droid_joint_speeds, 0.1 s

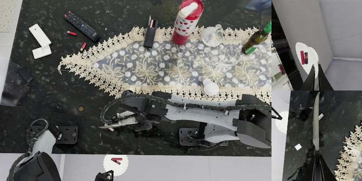R joints 74 82 51 -43 -9 -27, 52 -22 70, -9 30 -95, 98 22 -2, 12. L joints -143 120 59 -46 -36 -34, -151 71 -42, 54 -33 -78, -73 29 -63, 10. Camera -73 -24 886, 29 0 -96, 1 -100 1

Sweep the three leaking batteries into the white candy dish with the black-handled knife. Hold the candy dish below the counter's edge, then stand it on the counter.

[-0.35, 0.48, 0.42, -0.04, -0.19, -0.55, 1.00, -0.01, 0.00, 0.01, -0.01, 0.00, -0.01, 1.00]
